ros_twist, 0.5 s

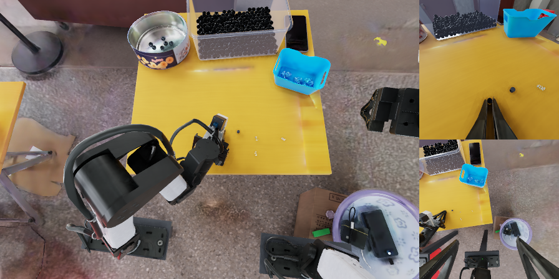R 267 -279 317, 45 -1 -89, -3 -100 -1, 92. L 319 19 13, 82 -32 -48, -36 -93 1, 7. Camera 55 -5 713, 32 8 -94, 12 -99 -4

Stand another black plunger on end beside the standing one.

right_twist: {linear: {x: 0.000, y: 0.000, z: 0.000}, angular: {x: 0.00, y: 0.00, z: 0.00}}
right_gripper: {position: 0.092}
left_twist: {linear: {x: 0.000, y: 0.000, z: 0.000}, angular: {x: 0.00, y: 0.00, z: 0.00}}
left_gripper: {position: 0.002}
